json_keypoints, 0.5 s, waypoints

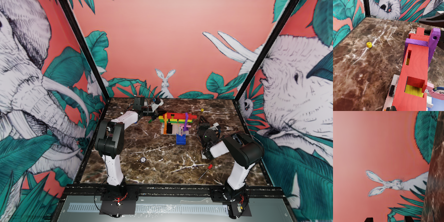R 411 -180 155, 100 2 3, 3 3 -100, 29. L 440 63 183, 23 -93 -29, -97 -25 1, 0. Camera -129 56 874, 64 -1 -77, 1 -100 1
{"right": {"points": [291.3, -181.7, 152.1, 410.6, -180.4, 179.8, 411.9, -178.7, 130.7]}, "left": {"points": [412.2, 174.6, 217.0, 430.7, 60.6, 182.7, 450.1, 65.6, 182.6]}}

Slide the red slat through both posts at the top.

{"right": {"points": [291.5, -181.0, 155.6, 411.2, -178.8, 168.9, 411.7, -178.2, 148.9]}, "left": {"points": [408.1, 176.0, 197.0, 427.3, 65.1, 154.1, 446.4, 70.8, 152.5]}}
